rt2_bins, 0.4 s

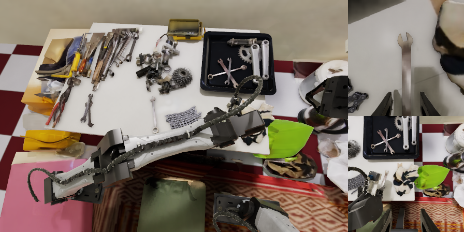R 274 -347 308, 47 0 -88, 0 -100 -1, 39. L 279 -207 28, 40 -16 -90, -36 -93 0, 39. Camera 102 -84 618, 32 9 -94, 12 -99 -6

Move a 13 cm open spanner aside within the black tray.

0 143 134 113 128 124 126 149 128 149 168 127 126 133 150
